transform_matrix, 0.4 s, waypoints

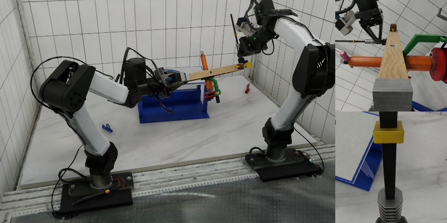R 295 -275 301, 69 19 -70, 26 -96 0, 13. L 197 -12 263, 22 -97 2, -49 -13 -86, 24. Camera -759 259 685, 85 -19 -49, -22 -98 0
right matrix: 0.678 0.262 0.686 0.295 0.183 -0.965 0.188 -0.275 0.712 -0.002 -0.702 0.301; gripper: 0.013
left matrix: -0.841 -0.494 0.222 0.197 -0.183 -0.127 -0.975 -0.012 0.510 -0.860 0.017 0.263; gripper: 0.024

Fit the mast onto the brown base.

right matrix: 0.673 0.240 0.699 0.293 0.175 -0.971 0.165 -0.271 0.718 0.011 -0.696 0.297; gripper: 0.000
left matrix: -0.840 -0.495 0.221 0.197 -0.182 -0.127 -0.975 -0.012 0.511 -0.860 0.017 0.262; gripper: 0.000
